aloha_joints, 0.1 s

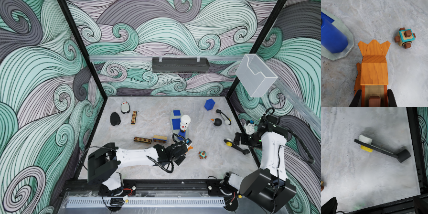R joints -33 67 63 -73 -4 -18, 191 -415 168, 24 -6 -97, -27 -96 0, 95. L joints -70 90 53 -15 -14 -15, 167 -64 97, 43 -50 -75, -77 -64 -1, 31. Camera -138 68 869, 66 -1 -75, 0 -100 0
[-1.223, 1.567, 0.933, -0.253, -0.238, -0.261, 0.31, -0.574, 1.171, 1.106, -1.281, -0.069, -0.308, 0.97]

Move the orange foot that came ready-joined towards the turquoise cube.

[-1.246, 1.671, 1.057, -0.218, -0.257, -0.276, 0.00, -0.574, 1.171, 1.106, -1.281, -0.069, -0.308, 0.97]
